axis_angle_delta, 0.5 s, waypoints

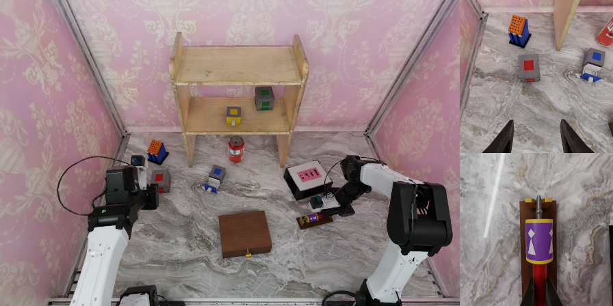R 302 -260 39, -10 37 -92, 97 24 -1, 12. L 298 323 203, 71 0 -70, 0 -100 0, 50. Camera -119 70 883, 64 1 -77, 0 -100 -1

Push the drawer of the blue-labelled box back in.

right position: 0.0 0.0 -0.2; rotation: 0.37 -0.88 -0.28 0.1; gripper: 5.0
left position: 1.4 -3.4 -3.7; rotation: -0.17 -0.76 -0.63 7.4; gripper: 3.3
